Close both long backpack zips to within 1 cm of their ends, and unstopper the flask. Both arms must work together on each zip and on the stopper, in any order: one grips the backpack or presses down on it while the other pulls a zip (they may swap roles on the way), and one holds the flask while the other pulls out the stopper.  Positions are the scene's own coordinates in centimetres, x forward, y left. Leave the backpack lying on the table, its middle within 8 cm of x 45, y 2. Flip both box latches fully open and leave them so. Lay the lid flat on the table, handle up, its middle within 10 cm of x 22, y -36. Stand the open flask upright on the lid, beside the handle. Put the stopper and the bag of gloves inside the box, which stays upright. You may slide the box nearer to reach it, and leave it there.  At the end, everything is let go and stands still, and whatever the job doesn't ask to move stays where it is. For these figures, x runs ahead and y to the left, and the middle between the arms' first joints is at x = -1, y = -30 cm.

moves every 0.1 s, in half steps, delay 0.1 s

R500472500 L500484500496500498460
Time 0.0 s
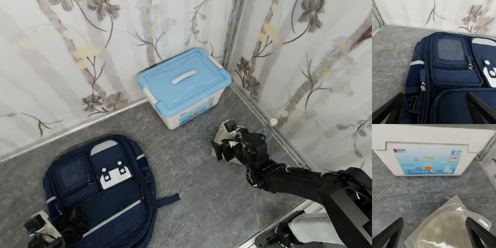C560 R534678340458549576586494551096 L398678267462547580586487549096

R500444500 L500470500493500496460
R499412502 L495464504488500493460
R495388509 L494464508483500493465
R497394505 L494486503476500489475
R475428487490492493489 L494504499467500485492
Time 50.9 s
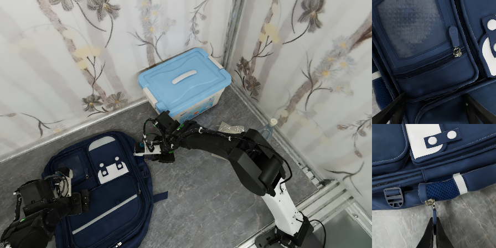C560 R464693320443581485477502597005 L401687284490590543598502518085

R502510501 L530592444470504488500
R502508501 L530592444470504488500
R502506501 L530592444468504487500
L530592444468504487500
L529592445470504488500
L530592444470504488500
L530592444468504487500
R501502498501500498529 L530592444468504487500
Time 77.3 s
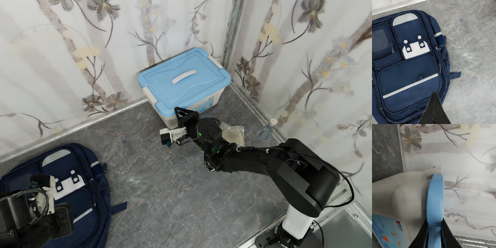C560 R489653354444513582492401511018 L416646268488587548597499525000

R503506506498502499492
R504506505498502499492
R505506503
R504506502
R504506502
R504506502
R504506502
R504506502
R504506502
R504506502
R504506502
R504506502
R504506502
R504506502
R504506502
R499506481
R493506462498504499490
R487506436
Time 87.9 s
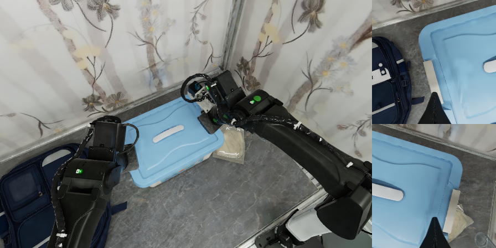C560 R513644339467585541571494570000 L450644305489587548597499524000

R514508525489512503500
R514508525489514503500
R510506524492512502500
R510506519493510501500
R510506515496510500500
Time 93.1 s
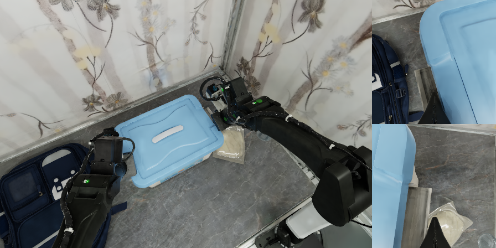C560 R528663351473586543582497557000 L445659307489584553597498524000

R477510474493490505500 L505532478487502500500
R477508474493490505500 L506532476487502500500
R477508474493490505500 L506532476487502500500
R478508473493490505500 L508532477487502500500
R478508473493490505500 L508532477487502500500
R503506486491490504500 L505502478487502500500
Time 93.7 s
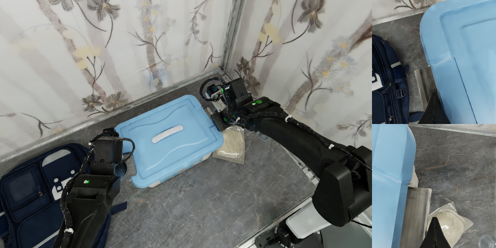C560 R527664351473586543582497558000 L445659307488584554597498524000

R528504499491490504500 L502474479487502500500
R526462498491492504500 L504450475492510498500
R520420497493494501500 L506430480506520497500
R507398499500486500500 L510430469517530493500
R500402500504474500500 L508422456527536492500
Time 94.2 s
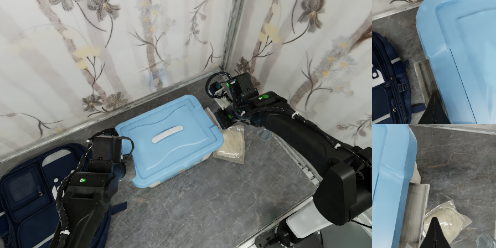C560 R528658351468586539579502561000 L446657303492587549598498519000

R497444485501464498500 L509420446535540489540
R491468479500456496500 L515420451541544490540
R476480478502452496538 L521430452544546490540
R466484479504448497538 L524438451546548491531
R457486479505446498525 L526448448546548491523
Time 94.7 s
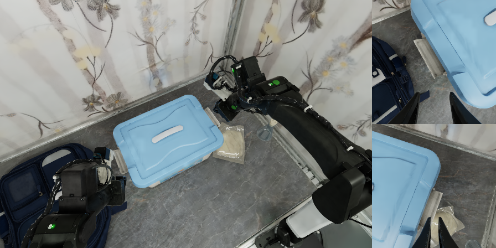C560 R524646349457584533563501578024 L446651288509581558600490498055

R453486477506446501500 L529452445548548492508
R446486473506444501500 L533458443549550493500
R443486471508444502500 L535462439549550493500
R443486471508446502500 L536468438549550493500
R445488471507446504500 L538472438549550493500
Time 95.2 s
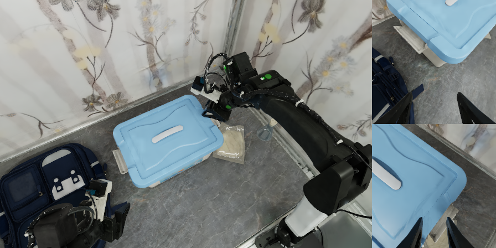C560 R514644346447582520534499594037 L449653272530569566595486472070

R464492478504460502500 L532466461543540496500
R464494478504462502500 L533468459543538496500
R461494475504460500500 L535472453545540497500
R467494478504466500500 L527476458538532498500
R462496473505462503500 L528476456538534498500
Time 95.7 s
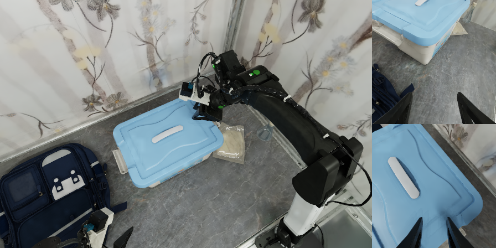C560 R504643342441580509509496600037 L453656259547556569587487452070

R462498470505458503500 L529476454540534497500
R451496469507452504500 L523478465533528497500
R446496464507448504500 L521472482528522499500
R464500469504462502500 L516464500522516501500
R473500470502466501500 L510468503518510501500
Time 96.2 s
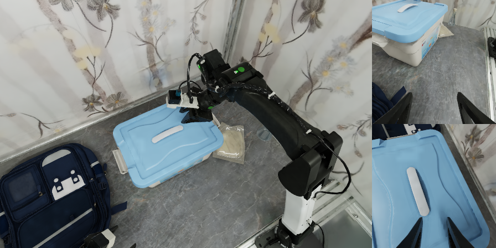C560 R493642338437578497482490598037 L456657252557546568579491440070

R480502473502470501500 L505472503515506501500
R477500476501470503500 L505474503515506501500
R481504476499474502500 L504478502512504502500
R485504478498478499500 L501484503508502502500
R488502480498480499500 L499492502
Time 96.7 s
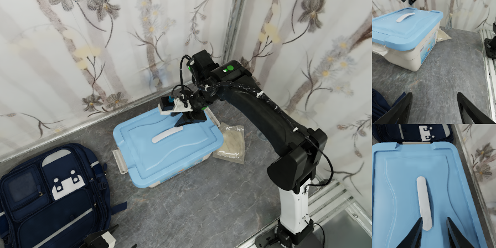C560 R488642334437577488466487593037 L457654252559542569577495437070

R489502483500482500500 L499496502
R490504481498482499500
R490506481498484499500
R491504484498486499500
R498504487496490498500
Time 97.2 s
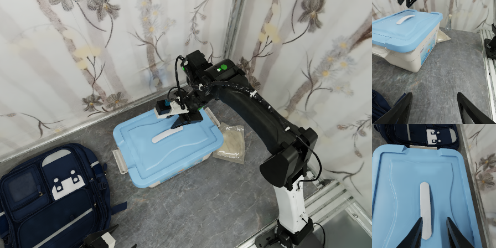C560 R484641332437576483457484589037 L457653252559542569577496436070

R502504492496494498500
R504504493496496498500
R506506494495498497500
R506506494495498497500
R505506496
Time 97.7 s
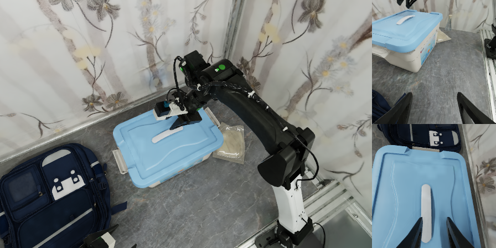C560 R483641331437576482454483587037 L457653253559542569577496436070

R504504497
hold
hold
hold
hold
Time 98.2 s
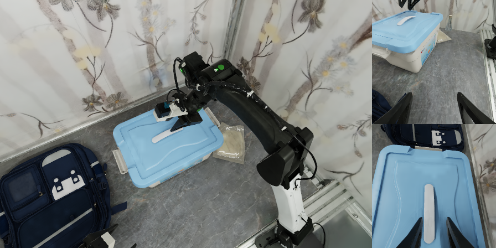C560 R484642330438576480453486587037 L457653253559542569577497436070

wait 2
R496506498
R494514494502500496500
R491526491
R491532488504500493500
R492524489506500494500
R494512494509502496500
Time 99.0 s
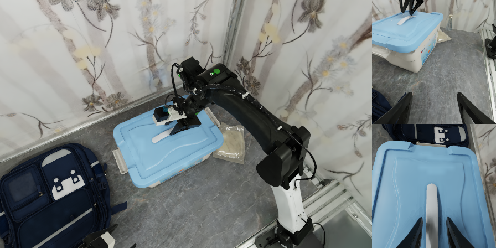C560 R483647329440577477452489587037 L457653253559542569577497437070

R496506498511504497500
R500506500511504497500
R501498498510504499500
R501496498510504499500
R501502498510504499500
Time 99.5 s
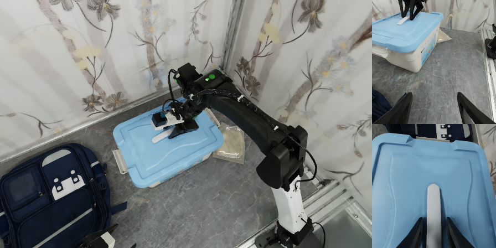C560 R482651328441578477451489587037 L457653253559542569577497437070

R501504498508504498500
R501506498508504498500
R501510498507504495500
R502510496506502494463
R502510496506502494463
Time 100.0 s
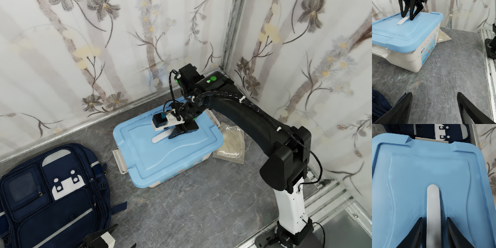C560 R482651328440577479452486587029 L457653253559542569577497437070

R503508499506502494480
R503508499506502494480
R503508499506502494480
R503508499506502494490
R503508499506502494490
R503508499505502496490
R503508499505502496490
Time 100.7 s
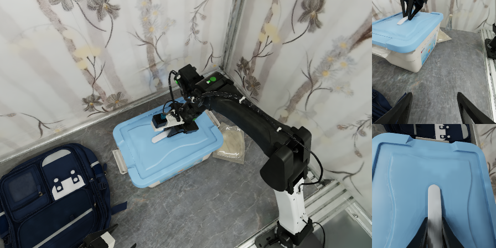C560 R482651328440577479452486587021 L457653253559542569577496437070

R502506501505502496490
R502506501
R501506503
R501506503
R501492503
R501478503
R503454504510500499490
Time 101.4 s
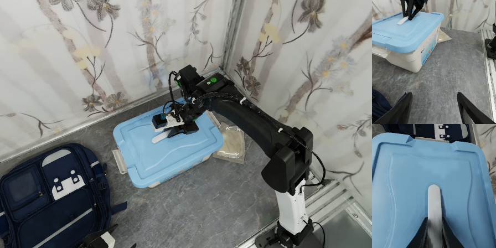C560 R482651327440578480453487587021 L457653253559542569577496437070

R502434505514500503490
R512424477510500507490
R524414447504498509490
R535420421501498510490
R540420404499498511490
